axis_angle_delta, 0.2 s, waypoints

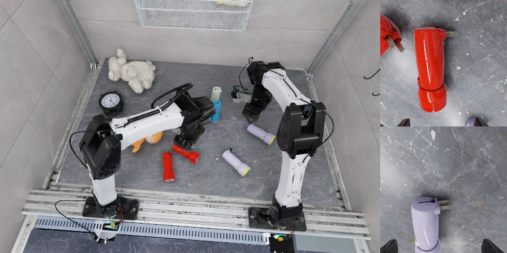R 394 -239 86, -5 -11 -99, 83 -56 2, 78. L 238 24 105, 4 -5 -100, 87 -49 6, 61. Camera -113 8 840, 50 3 -87, 6 -100 1

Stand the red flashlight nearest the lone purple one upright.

right position: 0.0 0.3 0.0; rotation: -0.61 0.77 -0.19 3.2; gripper: 7.9
left position: -1.0 1.0 -1.4; rotation: 0.78 0.61 0.11 4.5; gripper: 6.2
